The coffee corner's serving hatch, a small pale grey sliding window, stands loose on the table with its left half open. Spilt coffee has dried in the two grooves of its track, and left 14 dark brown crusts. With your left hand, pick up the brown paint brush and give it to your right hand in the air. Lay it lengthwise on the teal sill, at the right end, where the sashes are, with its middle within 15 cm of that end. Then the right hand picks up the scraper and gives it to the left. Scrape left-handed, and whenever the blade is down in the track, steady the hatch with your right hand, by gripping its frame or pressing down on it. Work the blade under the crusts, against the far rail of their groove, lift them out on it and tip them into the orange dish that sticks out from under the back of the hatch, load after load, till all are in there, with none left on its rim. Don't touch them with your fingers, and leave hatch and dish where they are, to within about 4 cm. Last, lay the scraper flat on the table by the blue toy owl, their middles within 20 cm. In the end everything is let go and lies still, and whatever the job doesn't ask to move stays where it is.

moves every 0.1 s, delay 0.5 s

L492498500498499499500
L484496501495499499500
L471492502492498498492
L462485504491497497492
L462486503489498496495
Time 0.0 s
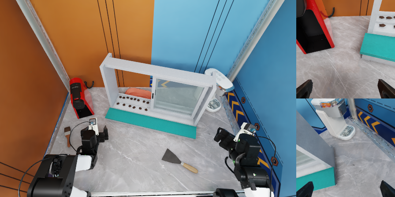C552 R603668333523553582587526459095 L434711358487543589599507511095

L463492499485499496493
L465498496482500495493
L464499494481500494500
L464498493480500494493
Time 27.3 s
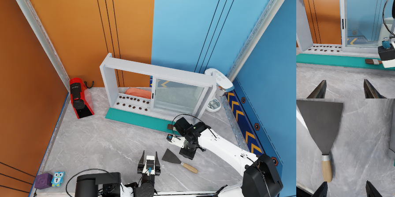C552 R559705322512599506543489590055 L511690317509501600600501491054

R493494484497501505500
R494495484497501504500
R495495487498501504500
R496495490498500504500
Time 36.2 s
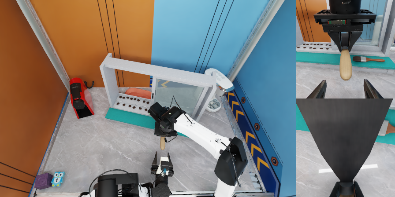C552 R529692345503598521600498493020 L527695318509501600600501491054

hold
hold
hold
hold
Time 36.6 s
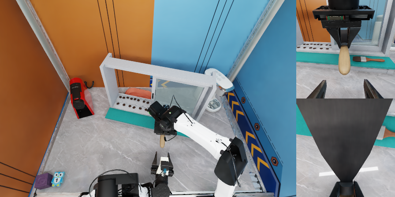C552 R528690347504597525600498492020 L527695318509501600600501491054

L501501506499499500500
L501502512498499500500
L502502524496499500500
L502501533496498499500
L502498529496499498500
L503494525498501496500
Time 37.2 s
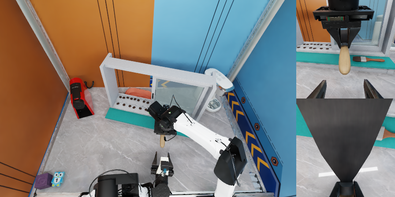C552 R528690347504597525600497492020 L527695318509501600600502491054

L504493520499502496500
L504491520499502496500
L503490517500501496500
L503492514500501497500
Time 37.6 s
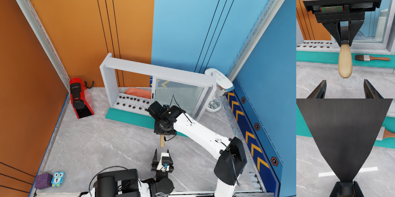C552 R528690347504597525600497492020 L527698325505505600600504494054

L502493513500501497500
L502493514500500497500
L501494514
L501495514
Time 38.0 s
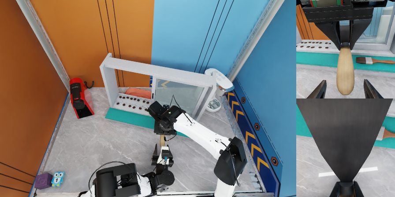C552 R528690347504597525600497492020 L527698330506506600600504493054

L501497511
L501498510
L501499509
L500499508
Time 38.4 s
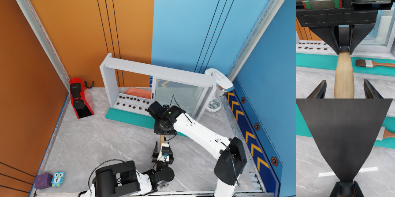C552 R528690347504597525600497492020 L528698333507506600600502493054

L499499507
L499499506
L499499505
L499499505
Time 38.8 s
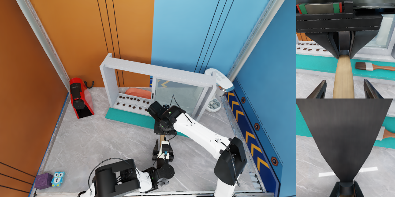C552 R528690347504597525600497492020 L528697335507506600600501493054

L499499504
L500499503
hold
hold
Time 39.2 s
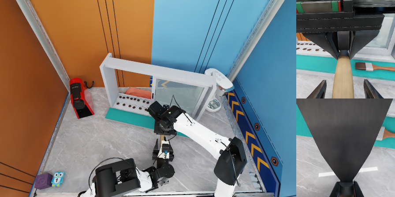C552 R528690347504597525600497492020 L528697335507506600600501493054

hold
hold
L500500500500500500460
L500499500500500500460
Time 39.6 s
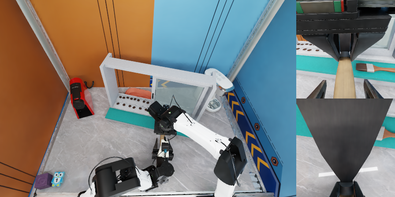C552 R528690347504597525600497492020 L528697337507506600600501493054

L500499500500500500464
L500499500500501500474
L500499500500501500474
L500500500500501500474
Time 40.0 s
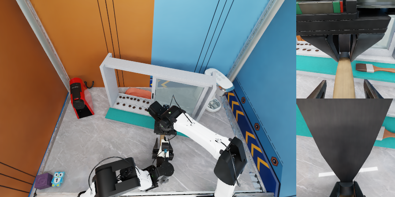C552 R528690347504597525600498492020 L528697337507506600600501493036

R500500500500500501529
R500500500500500501529
R500500500500500501523
hold
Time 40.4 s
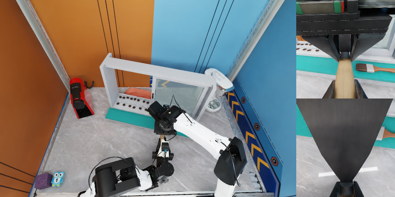C552 R528690347504597525600497492020 L528697337507506600600501493026

L498499499
L498499499
R502499500 L498500499
R502497499 L498499499
R502483497
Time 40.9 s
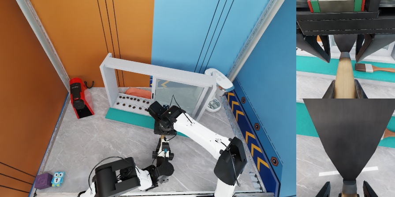C552 R528690347504597524600498493047 L529697337508506599600501492026

R501469494
R501460498504499500500 L500498500
R502459501507498500500 L500498500
R507477509512497499500 L500498499
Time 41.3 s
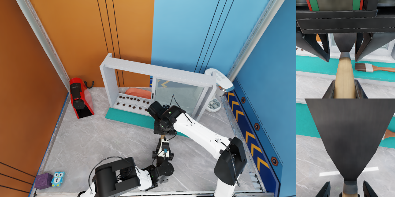C552 R528690347503597525600499493047 L528697337508507599600501491026

R511487519519497500500 L500498500
R514494528526496500500 L500498500
R515497535530497501500 L499498500
R517494541533498501505 L488497503498501502490
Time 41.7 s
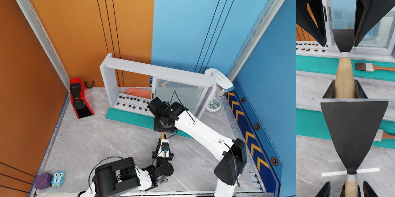C552 R526682348501596527600501493047 L528697337508507599600501491026

R519489543535499501505 L477497505495503505490
R519484539534500501500 L465495509491504506490
R518480534532501500500 L461493512488505506490
R517478531530502500500 L462497512486507507490
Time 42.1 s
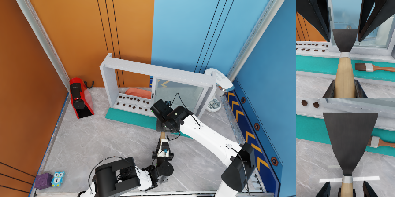C552 R530683350499591541600502498047 L528697337508507599600501491026

R521479526528503499500 L462505509483508508490
R526480523528504499500 L462512508480509508490
R527480520526504499500 L466514505479508508490
R530479517527505498500 L466515505477508506490
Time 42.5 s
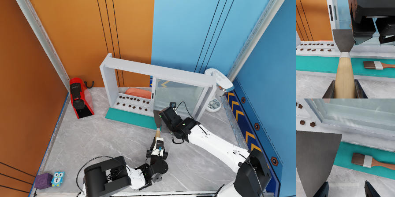C552 R537686357498578562600502500051 L517694339509512599599505490026

R533477515529506498500 L465516503475507505490
R530477512526506498500 L469517501477506505490
R534475508527508498500 L470516499476506503490
R537473506528509498500 L473512500476506500490
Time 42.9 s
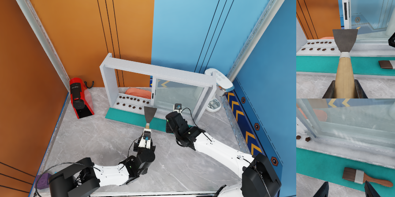C552 R545687361501565576600500499051 L503691343512526596599507485026

R534475503525509498500 L479506501480505498490
R534474500524509498500 L488501499485504497490
R531472498523509499500 L498501496489505497490
R532475495522509499500 L499500497491504498490
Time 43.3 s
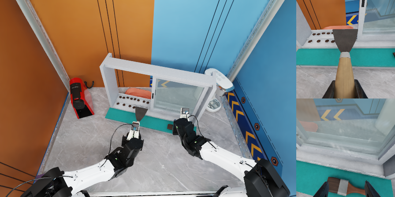C552 R554688362506549587600497495051 L490693344514545588598507481026

R528475496520508500500 L498496500494502498490
R519476498516506500500 L500492501497501497490
R515478498514505501500 L503490502499501497490
R514481497512505501500 L503490502
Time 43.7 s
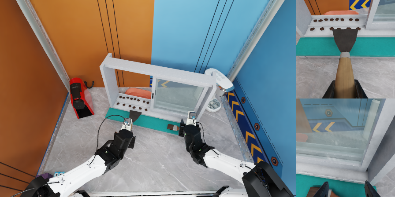C552 R565688361513534593599495488051 L483695345516559579598503478026

R515485495510505500500 L503489503
R515487495509505500500 L503488504501499497490
R514487495509505500500 L502489504502499497490
R513488495509504500500 L501493503
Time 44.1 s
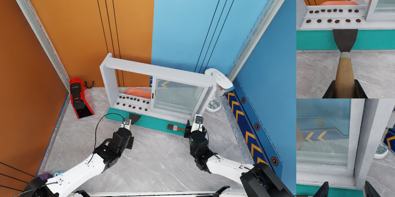C552 R571686360518523595598495482051 L482697344517563576597502477026

R513489496508504500500
R511490497507504500500
R508491498506503500500
R506493498505503501500
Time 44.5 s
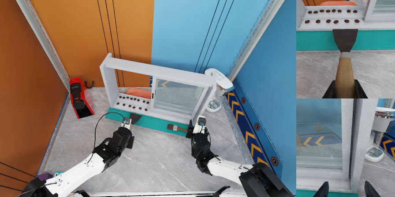C552 R574685358521517596598496479051 L483695344518563576597500476026

R506496498503503500500
R505497499503503500500
R505498499502502500500
R505498499
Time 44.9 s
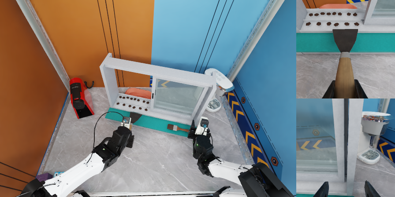C552 R576683357523512597597497477051 L483694344518562576597499477026

R504498499
R502497499
R501498499
hold
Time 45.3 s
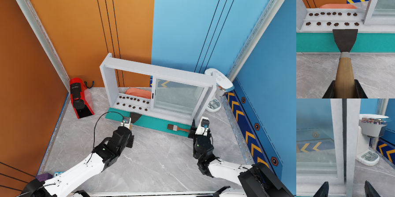C552 R577682357524511597597497477051 L483694344518562576597499477026

hold
hold
R503501509 L506498508497500501490
R506503518500500501500 L513496515495500502490
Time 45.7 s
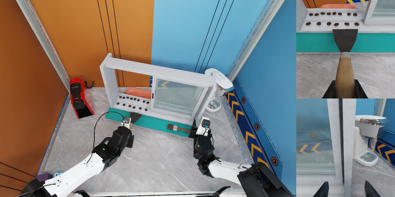C552 R578682357525510596597498475051 L483694344518562576597499477026

R507504528 L520494524491501504490
R503500534502497502500 L520499524489501505490
R497494527503496503500 L512506513489501505490
R496493525503495502500 L503513501490500505490
R496493525503496502500 L497517493491500505490
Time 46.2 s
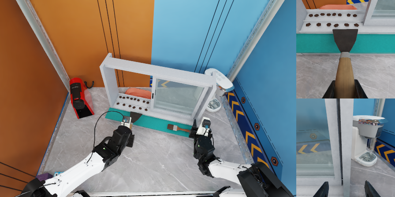C552 R580683358528511595596497472051 L485692347519562576597499477026

R496495521502496502500 L496516493493500504490
R496497514502496501500 L497513495495500503490
R494496509502496501500 L498511495496500503490
R494496508502497501500 L498510496496500502490
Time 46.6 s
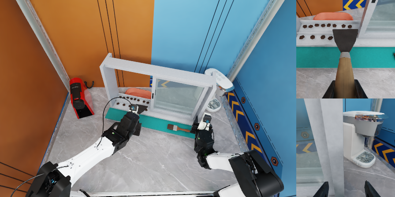C552 R583685366529512595596497471051 L491687356518566573597499477026

R494497507501497501500 L498510496496500502490
R495496507501497501460 L498509496497501502490
R495495507501497501460 L499505497
R495495507501497501468 L499503498
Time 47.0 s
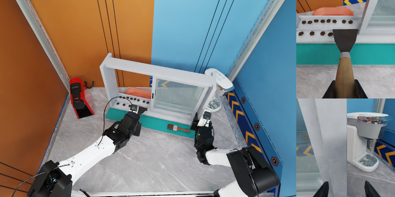C552 R583685370528511595596498472051 L491689355517568571597500477026

R500496505501500501484 L499502499
R500496504501500501485
R500496504501500500485
R500496503
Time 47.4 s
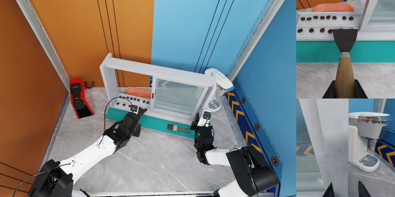C552 R582685370526511596596498474025 L490691354516570569597500477026

R499496502
R499496501 L499503500
R499496501 L500506501
R499496501 L501511503
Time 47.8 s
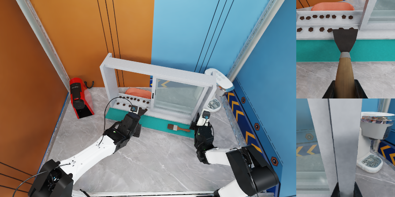C552 R582685371525512596597498475017 L490691354517571569597500476026

R500496501 L501514504
R500496500 L501515504
R500496500 L501513504
R500496500 L502509504
R500496500 L502509505
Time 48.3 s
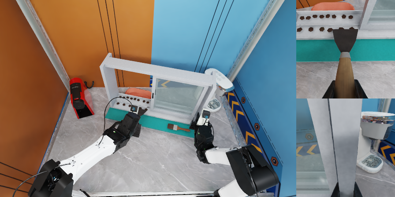C552 R582685371525512596597498476017 L490692354516571569597500476026

R500496500 L502509505
R500496500 L502509504
R501497500 L502506503
R501497500 L502503502
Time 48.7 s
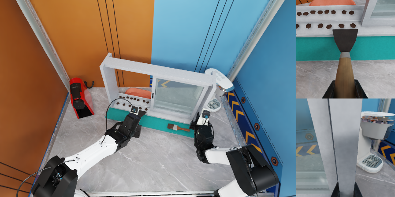C552 R582685371525512596597498476017 L490696355516572568597501476026

R501497500 L501502501
R500497500 L501502501
R500497500 L501502500
R501497500
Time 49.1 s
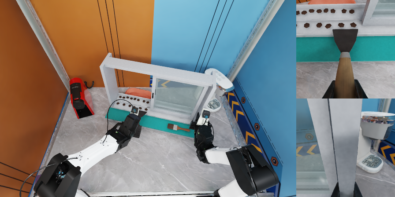C552 R582685371525512596597498475017 L490698356516572568597501477026

R501497500
R501497500
R500497500
R500497500
